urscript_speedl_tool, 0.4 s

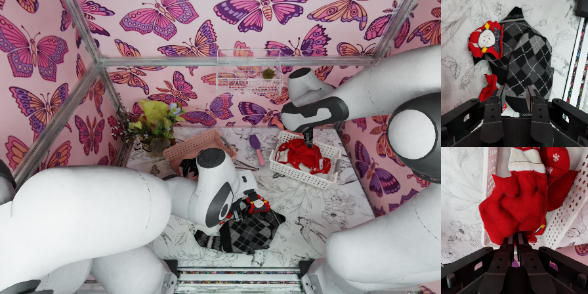R 366 694 597, 36 93 -10, 25 1 97, 4. L 56 732 321, 24 97 2, 21 -3 -98, 30. Camera 890, 0 77 64, 100 0 0

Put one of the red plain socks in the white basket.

speedl(in_tool([0.024, 0.018, 0.085, 0.00, 0.00, 0.00]), a=5) # right
rq_move(255) # right
speedl(in_tool([0.033, 0.079, 0.082, -0.03, 0.08, 0.16]), a=5) # left
rq_move(166) # left
